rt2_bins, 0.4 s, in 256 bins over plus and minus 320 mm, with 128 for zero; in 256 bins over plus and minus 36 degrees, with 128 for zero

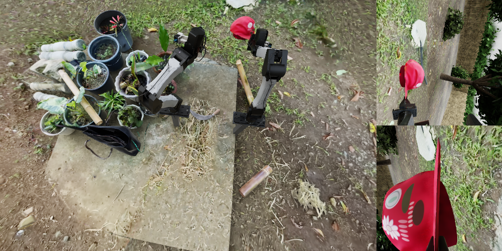R 554 -217 595, 85 0 -53, -53 9 -84, 3. L 304 139 850, 94 -11 -32, 33 3 94, 51. Camera -410 110 1578, 28 3 -96, 13 -99 1

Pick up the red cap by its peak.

0 113 179 156 133 110 174 255 128 128 128 128 128 128 120
